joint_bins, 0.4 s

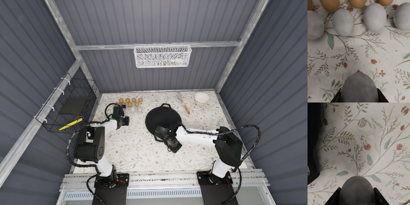R joints 59 99 66 -59 10 108, 177 -71 66, 13 -11 -98, -75 -66 -3, 41. L joints -5 96 48 -5 0 1, 400 269 58, 60 -6 -80, -11 -99 -1, 42. Camera -132 45 890, 64 0 -77, -2 -100 -2

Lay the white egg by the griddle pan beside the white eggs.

143 163 170 122 129 111 103 143 152 153 126 130 130 103
